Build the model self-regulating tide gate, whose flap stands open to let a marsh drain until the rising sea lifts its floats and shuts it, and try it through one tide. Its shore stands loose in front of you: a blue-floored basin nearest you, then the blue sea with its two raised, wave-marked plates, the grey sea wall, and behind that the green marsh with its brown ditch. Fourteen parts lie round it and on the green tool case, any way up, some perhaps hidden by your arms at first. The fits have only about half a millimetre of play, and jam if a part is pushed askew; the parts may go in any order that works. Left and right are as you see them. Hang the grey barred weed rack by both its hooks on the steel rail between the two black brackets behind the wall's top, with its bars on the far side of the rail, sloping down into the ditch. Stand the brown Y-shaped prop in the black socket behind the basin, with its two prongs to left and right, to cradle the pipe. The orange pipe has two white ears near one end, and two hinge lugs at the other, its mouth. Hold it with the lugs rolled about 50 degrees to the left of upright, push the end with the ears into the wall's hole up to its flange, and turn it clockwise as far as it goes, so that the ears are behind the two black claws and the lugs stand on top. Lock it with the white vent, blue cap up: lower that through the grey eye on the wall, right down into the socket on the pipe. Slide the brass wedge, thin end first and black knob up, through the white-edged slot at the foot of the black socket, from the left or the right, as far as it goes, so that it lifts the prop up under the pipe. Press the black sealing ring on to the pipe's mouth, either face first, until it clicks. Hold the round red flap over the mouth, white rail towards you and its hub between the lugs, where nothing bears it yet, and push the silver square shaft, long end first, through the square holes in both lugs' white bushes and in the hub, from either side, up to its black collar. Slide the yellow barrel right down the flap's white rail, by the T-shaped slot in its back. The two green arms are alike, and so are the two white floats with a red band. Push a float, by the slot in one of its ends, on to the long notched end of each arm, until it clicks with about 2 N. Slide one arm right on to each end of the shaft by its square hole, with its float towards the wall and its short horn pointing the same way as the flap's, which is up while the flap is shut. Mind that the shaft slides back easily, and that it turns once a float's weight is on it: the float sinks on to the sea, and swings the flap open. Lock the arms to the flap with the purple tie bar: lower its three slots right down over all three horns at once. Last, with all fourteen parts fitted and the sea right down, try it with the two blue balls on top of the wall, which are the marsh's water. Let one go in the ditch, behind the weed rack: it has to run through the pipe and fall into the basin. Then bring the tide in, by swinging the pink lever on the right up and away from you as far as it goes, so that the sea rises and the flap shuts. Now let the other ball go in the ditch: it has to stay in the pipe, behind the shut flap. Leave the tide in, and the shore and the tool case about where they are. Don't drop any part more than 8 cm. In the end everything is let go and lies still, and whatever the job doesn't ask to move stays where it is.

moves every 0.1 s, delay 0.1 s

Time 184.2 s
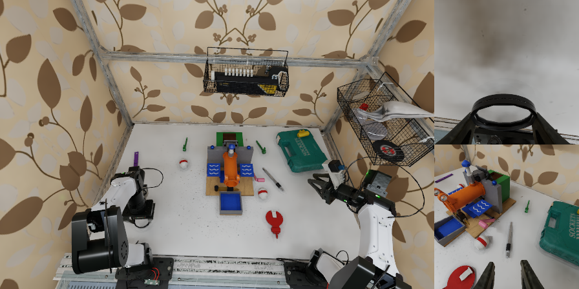C550 R590668348443541571578501562030 L427709324491599488599510508065

L511494518523506517490
L509500521521503513490
L509500525521501510490
L509497528522500507490
L511495528522500505490
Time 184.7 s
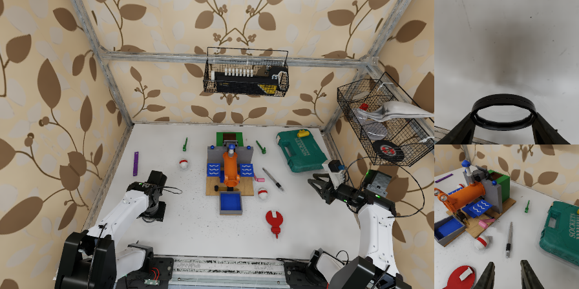C550 R590668348443541571578501562030 L434709329474596513597526497065

L513494527522500503490
L514493526521499502490
L515492525521499501490
L516491525521499500490
L517490524520499499490
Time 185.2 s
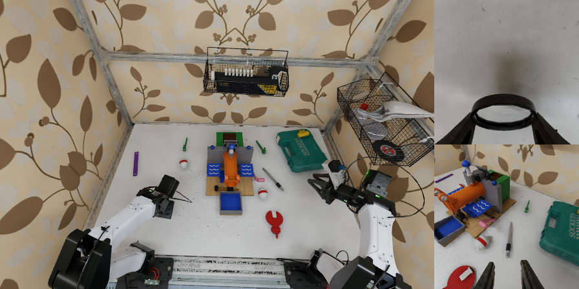C550 R590668348443541571578501562030 L441710337473590533595530497065

L518489524520499498490
L519489523520498497490
L520489522520498496490
L522489520519498495490
L523488520519499494490
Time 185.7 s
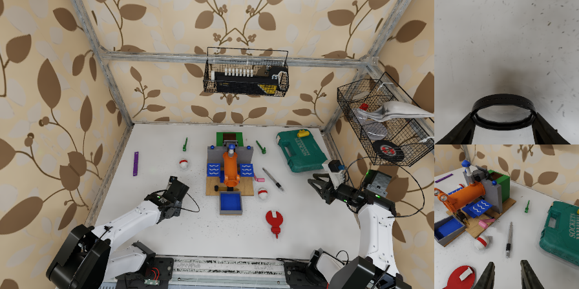C550 R590668348443541571578501562030 L449709342476583551596529498065

L525486520519499493490
L526485519519498492490
L529484519520498491490
L530483518520498490490
L533481516521498488490
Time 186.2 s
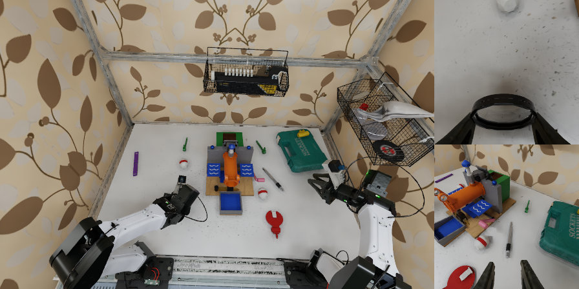C550 R590668348443541571578501562030 L461708347484574565597523497065

L535479515521498486490
L538477513521498485490
L539477512520498483490
L540476510519497482490
L541475508519497481490
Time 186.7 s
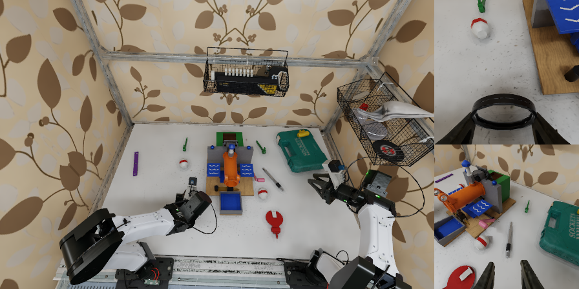C550 R590668348443541571578501562030 L476705349497562578599511495065

L541474506518497480490
L541472505517497478490
L541470504517497477490
L542469503516497476490
L544468501515496475490
